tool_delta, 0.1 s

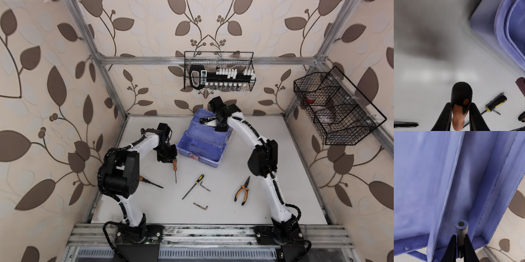R 130 738 651, 8 86 50, 10 -51 86, 8. L -133 810 466, 30 95 5, 93 -30 19, 21. Camera 885, -1 77 64, 100 1 0

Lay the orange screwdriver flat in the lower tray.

R500493510500499501512 L500500500501500501489
